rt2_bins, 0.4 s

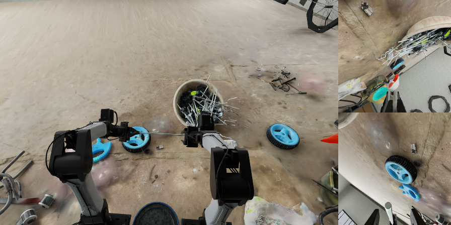R 406 -108 274, 47 51 -72, -84 0 -55, 38. L 414 144 275, 39 -70 -60, 84 -1 55, 6. Camera -81 -60 1009, 67 4 -75, 6 -100 0

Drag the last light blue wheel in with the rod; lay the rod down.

0 133 133 122 128 128 128 175 128 128 128 128 128 128 255
